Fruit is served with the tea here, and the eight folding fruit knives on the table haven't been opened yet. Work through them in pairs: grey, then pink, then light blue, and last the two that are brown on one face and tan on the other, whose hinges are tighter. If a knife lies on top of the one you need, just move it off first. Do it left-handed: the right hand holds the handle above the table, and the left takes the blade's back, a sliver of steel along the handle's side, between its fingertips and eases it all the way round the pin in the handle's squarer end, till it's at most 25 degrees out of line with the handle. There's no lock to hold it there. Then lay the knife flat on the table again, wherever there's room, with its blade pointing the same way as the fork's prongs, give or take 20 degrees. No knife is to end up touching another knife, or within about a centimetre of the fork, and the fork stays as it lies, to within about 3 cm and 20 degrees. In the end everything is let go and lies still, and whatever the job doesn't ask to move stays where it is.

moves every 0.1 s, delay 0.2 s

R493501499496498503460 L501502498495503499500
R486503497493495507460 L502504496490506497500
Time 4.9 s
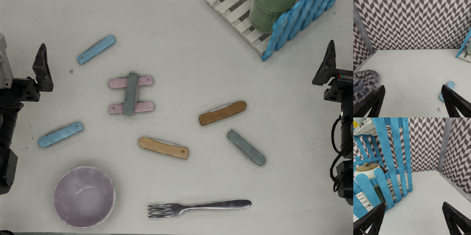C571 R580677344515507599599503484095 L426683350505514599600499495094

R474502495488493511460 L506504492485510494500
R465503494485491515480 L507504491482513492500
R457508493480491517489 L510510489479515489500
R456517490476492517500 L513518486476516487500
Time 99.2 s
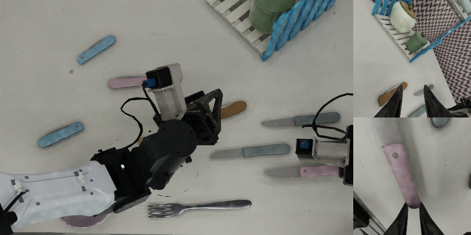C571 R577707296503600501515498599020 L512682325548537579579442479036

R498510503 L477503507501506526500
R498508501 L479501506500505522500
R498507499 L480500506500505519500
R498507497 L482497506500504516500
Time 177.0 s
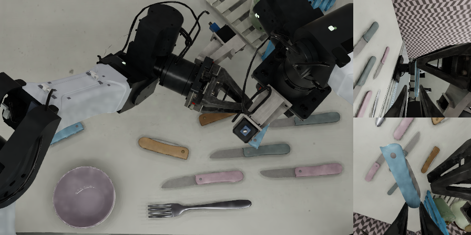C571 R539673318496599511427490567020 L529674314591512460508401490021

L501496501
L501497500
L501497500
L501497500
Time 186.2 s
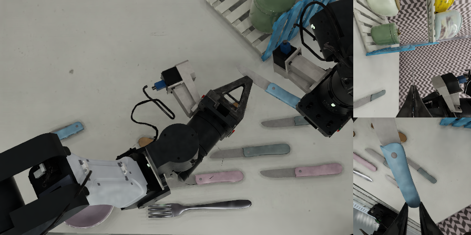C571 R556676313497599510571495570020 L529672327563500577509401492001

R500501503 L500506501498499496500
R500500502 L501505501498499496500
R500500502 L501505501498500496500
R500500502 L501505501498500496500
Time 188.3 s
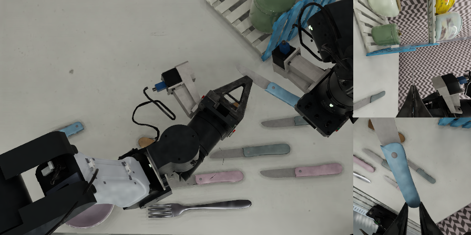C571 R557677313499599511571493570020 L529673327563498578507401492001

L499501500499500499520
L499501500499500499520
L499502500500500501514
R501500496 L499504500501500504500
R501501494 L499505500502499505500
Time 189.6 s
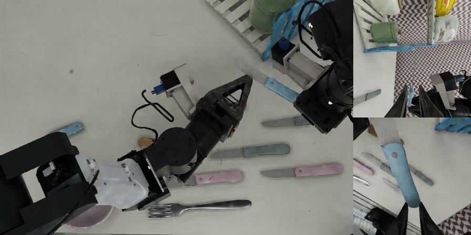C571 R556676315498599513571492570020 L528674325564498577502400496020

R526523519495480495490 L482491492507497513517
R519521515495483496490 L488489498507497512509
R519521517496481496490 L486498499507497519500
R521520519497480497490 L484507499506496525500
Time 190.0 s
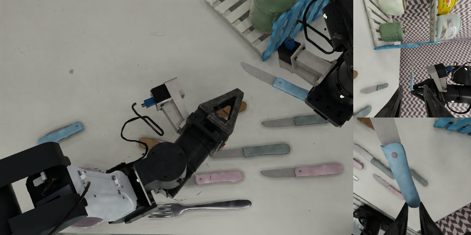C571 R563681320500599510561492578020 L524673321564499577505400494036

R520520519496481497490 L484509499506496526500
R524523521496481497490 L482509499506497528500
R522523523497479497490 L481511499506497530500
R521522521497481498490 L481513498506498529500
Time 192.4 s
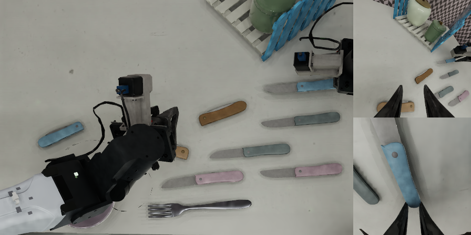C571 R581708340503600509514491599020 L494684317539552576591463479036

R501511488493500500490 L491496501501503509500
R501511488494500500490 L492496501502503508500
R501511488494500500490 L493495501502502507500
R501509489494500500490 L493494501502502507500
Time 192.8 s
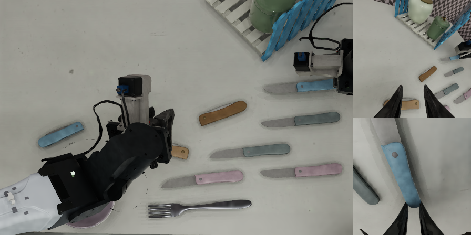C571 R581708340503600508514491599020 L492685317537554575592467478036

R501508490495500500490 L493494501502502506500
R501508490495500500490 L493494501502502506500
R501507490495500500490 L494494501502502506500
R501507490495500500490 L494494501502502506500
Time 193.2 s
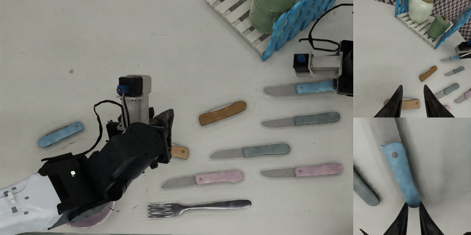C571 R581709339503600507514492599020 L492685317537555575592467478036

R501507490495500500490 L493494501502502506500
R501507490495500500490 L493494501502502506500
R501507490495500500490 L494494501502502506500
R501507491495500500490 L494494501502502506500
R501505492496500500490 L494494501502502506500
R501503495 L494494501502502506500
R501501497 L494494501502502506500
R501500498 L494494502502502505500
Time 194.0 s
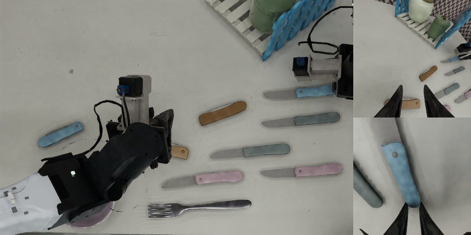C571 R581710337503600504514496599020 L492685317537555575592468478036

L495496502502501504500
L496499501501501503500
L498501500
hold
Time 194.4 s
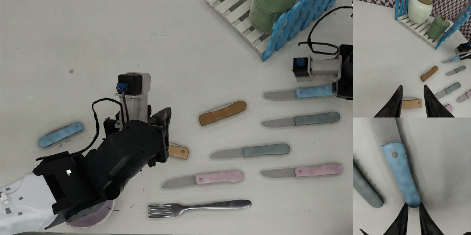C571 R581710337503600503514496599020 L491683317537555575593471476036

hold
hold
hold
L488503499499502508500
L477506498497504516500
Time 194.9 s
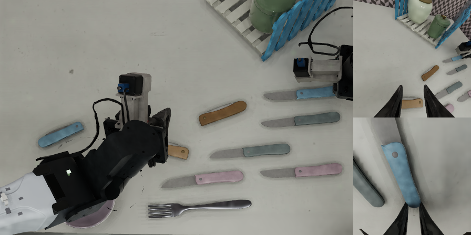C571 R581710337503600503514497599020 L491683317536555575593473475036

L469508497495507522500
L466511494493509525500
L465516492490512526500
L463519489488513527500
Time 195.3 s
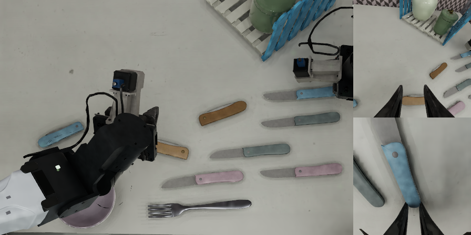C571 R581710337503600503514497599020 L483683318530561573595486473036

L463520488487515527500
L464520487486516526500
L464519487485517524500
L464519487484518523500
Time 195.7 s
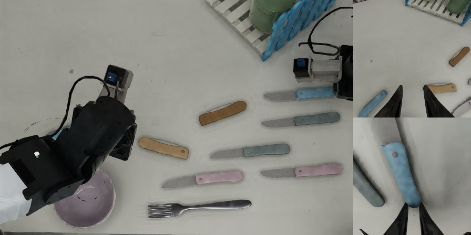C571 R581710337503600503514497599020 L471687317520574564593507464036

L465518486483519521500
L466518485483520520500
L467518485481521518500
L467519485480522517500
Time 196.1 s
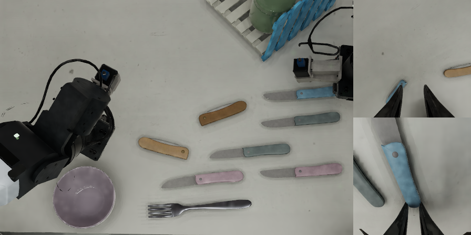C571 R581710337503600503514497599020 L459690317510585552584520450036

L469521485478523516500
L470522484477523514500
L472522483477524511500
L476520484478522508500
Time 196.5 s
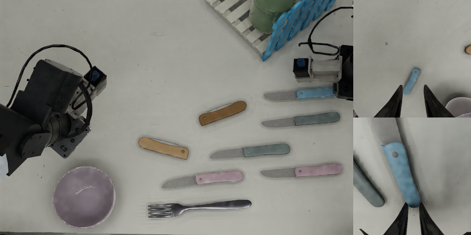C571 R581710337503600503514497599019 L447694316503593536571524434036

L484516485481519505500
L489515486483517503500
L491513487484515502500
L491513487485513501500
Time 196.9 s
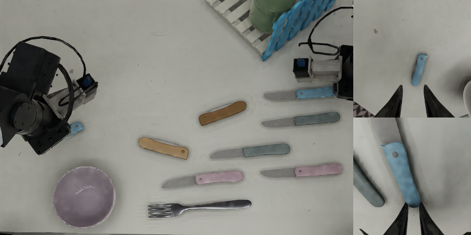C571 R581710337503600503514497599019 L439697314500598521557517420036

L493512488486511500500
L495511487488509500500
L496510488488509499500
L496510488488508499500
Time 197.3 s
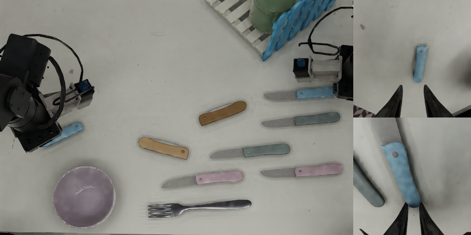C571 R581710337503600503514497599019 L436699314499599512549511413036

L496511489487508499500
L498510489488506498500
L501508488490504498500
L502506488492502498500
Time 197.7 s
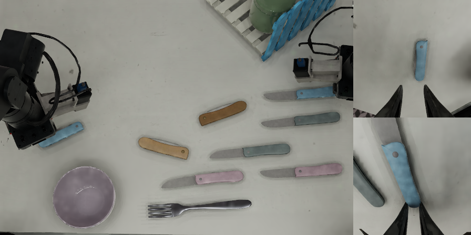C571 R581710337503600503514497599019 L434701314499600506543506410036

L503505488493501498500
L503505489494501498500
L503505490494500498500
L503505490494500498500
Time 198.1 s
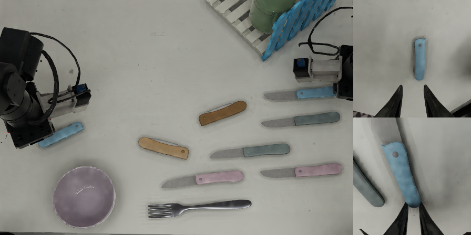C571 R581710337503600503514497599019 L433701314499600505541505409036

L503505490494500498500
L503505490494500498500
L503505490494500498500
L503505490494499498500
L503505490494499498500
L503505490494499498500
L503505490494499498500
L503505490494499498500
L503505491494499499500
L502504493496499499500
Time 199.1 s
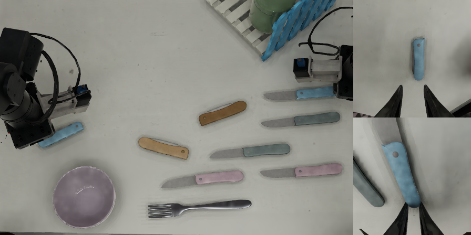C571 R581710337503600503514497599019 L434701313500600503540503408036

L501502496
L501501498
L501501498
L500501498
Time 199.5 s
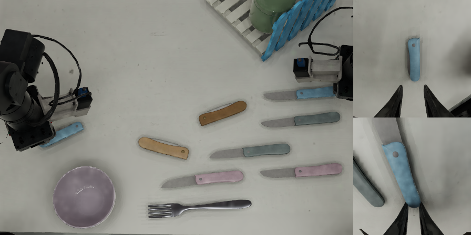C571 R581710337503600503514497599019 L434702312501600501540500408036

L500501498
L500501498
L500501498
L500501498
L500501498
L500501498
L500501498
R500500500500500500517 L498509497
R500500500500500500517 L497518496499499501500
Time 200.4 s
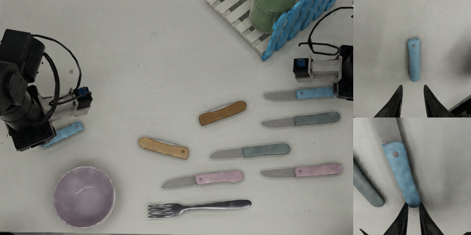C571 R581710337503600503514497599019 L434702312501600500541500409036

R500499500500500500515 L497522497
R500498500 L498522499
R500492500 L499518503
R500486500 L499514504
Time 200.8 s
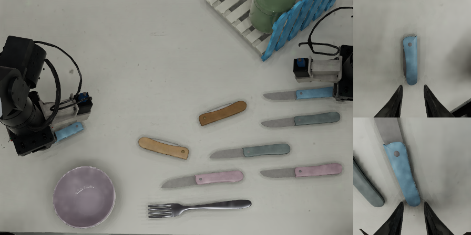C571 R581710337503600503514497599035 L434707310500600498541498409036

R500481501 L499510504
R500478502 L499507503
R500478501 L499505501
R500479500 L498505500
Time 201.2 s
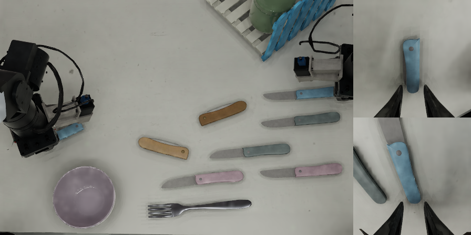C571 R581708337503600501514498599035 L434709311501600500542499409036

R500478501 L498505499
R500478502 L498504499
R500477502503500500500 L498504498
R500478502503500500500 L498505498
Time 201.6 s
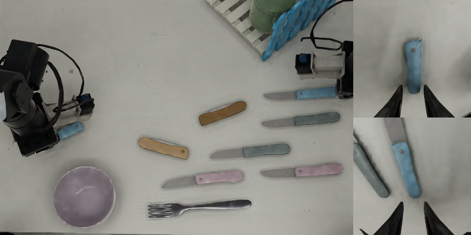C571 R581706336503600500514500599035 L434709311501600500542500409036

R500481502503500500500 L498504498
R500484502503500500500 L498504498
R500487502503500500500 L498504499
R500487502503500500500 L498504499
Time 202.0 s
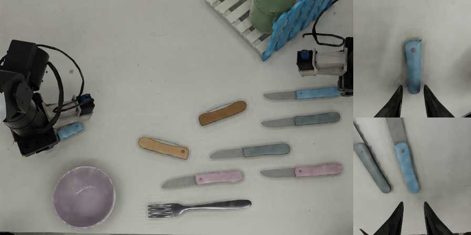C571 R581703336503600500514500599035 L434709311501600500542500409036

R500489503504500500500 L498504499
R500491502503500500500 L498504499
R500492502 L498504499
R500493502 L498504498
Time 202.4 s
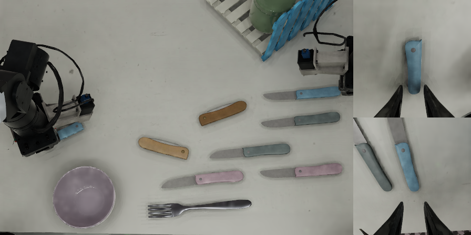C571 R581702336503600501514499599035 L434710311501600500542500409036

R500493502 L499503499
R500493502
R500493502
R500494502
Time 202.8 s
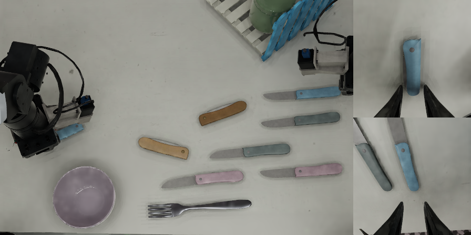C571 R581702336503600501514499599035 L434710311501600499542499409036

R500496502
R500498501
hold
hold
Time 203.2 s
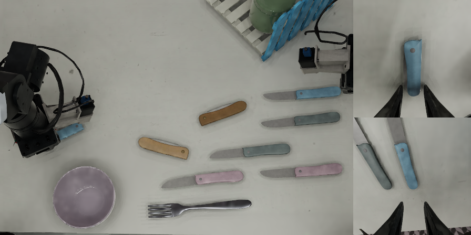C571 R581700337503600502514497599035 L434710311501600500542499409036

L499500500500501501464
L499500500500501501464
L500500500500500500479
L500500500500500500479
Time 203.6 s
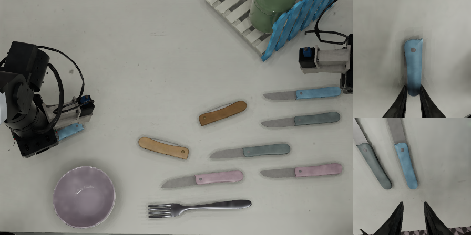C571 R581700337503600502514497599035 L434711311500600500542500409022

L500500500500500500479
hold
L500494500
L500488499
L500473500
L500458500
L506458505502495500490
L512465505502490500490
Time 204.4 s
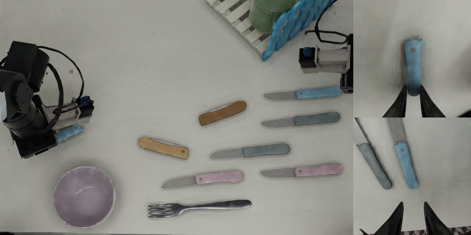C571 R581700337503600503514497599035 L433707311500600498542498409022

L521477502500483500490
L529481502499479500490
L536483507500475500490
L538485510500472500490
